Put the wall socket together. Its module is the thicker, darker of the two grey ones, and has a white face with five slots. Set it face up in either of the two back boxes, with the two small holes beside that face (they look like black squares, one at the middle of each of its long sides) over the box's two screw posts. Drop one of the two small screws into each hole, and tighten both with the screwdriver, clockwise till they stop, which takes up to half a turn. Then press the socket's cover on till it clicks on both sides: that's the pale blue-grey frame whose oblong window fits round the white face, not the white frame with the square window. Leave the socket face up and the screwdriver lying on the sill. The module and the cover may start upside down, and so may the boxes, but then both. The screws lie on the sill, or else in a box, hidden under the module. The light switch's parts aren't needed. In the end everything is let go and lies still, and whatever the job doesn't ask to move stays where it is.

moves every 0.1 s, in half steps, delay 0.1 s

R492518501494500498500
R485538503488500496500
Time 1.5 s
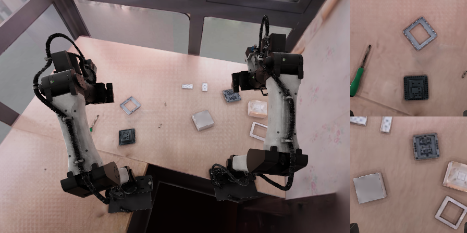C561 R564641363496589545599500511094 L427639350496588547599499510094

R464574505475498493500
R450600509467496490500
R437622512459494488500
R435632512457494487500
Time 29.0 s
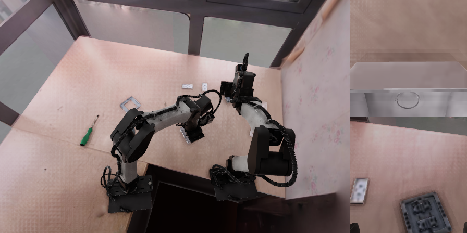C561 R566676394506557582600499493093 L516703340508600505544500410086

R498496506 L480512490498500509490
L480512487498500509490
L480512487498500509490
L481512488498500509490
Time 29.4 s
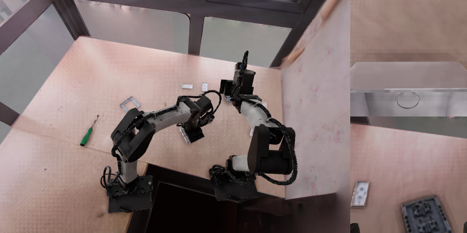C561 R566676395506557582600499494093 L515704339507600504544501410086

L488506493499500507490
L494500495
L495500496
hold
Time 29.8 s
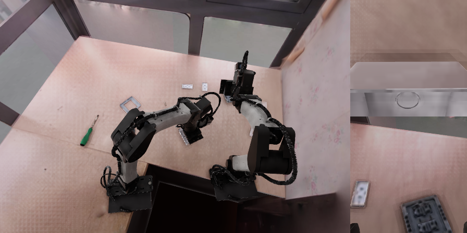C561 R566676395506557582600499494093 L514705339505600505544502410086

hold
hold
hold
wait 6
L498510499
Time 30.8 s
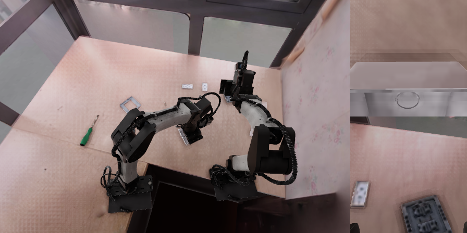C561 R566676395506557582600499494093 L514705339505600505544502410086

L500520500496500502490
L500526500495500504490
L500530500494500505490
L502526501495500504490
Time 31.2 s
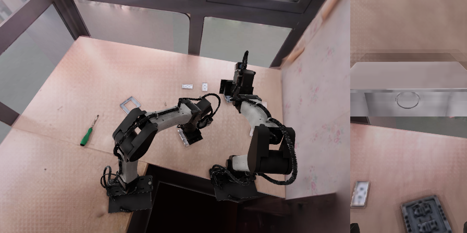C561 R566676395506557582600499494093 L513708338502600502544501410086

L505520504
L506512505
L508508506
L508504506
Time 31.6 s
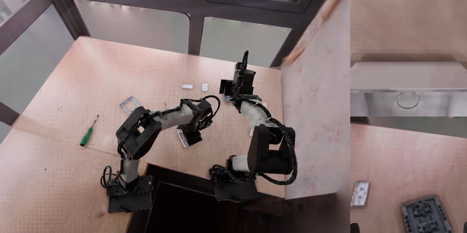C561 R566676395506557582600499494093 L512710338500600501544501410086

L508504506
L508504506
L508504506
L508504506
L508504506
L508504506
L506504505
L504502505
L505502504
L505502504
L506502502
L505502504
L505502504
L505502504
L506502502
L506502502
L502502501500500500514
L500500500500500500510
L500500500500500500509
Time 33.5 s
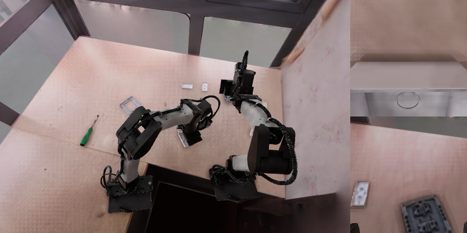C561 R566676395506557582600499494093 L513711338500600501544501410090

L497492498
L495464496505498494500
L495440496509496489500
L483416499514482485500
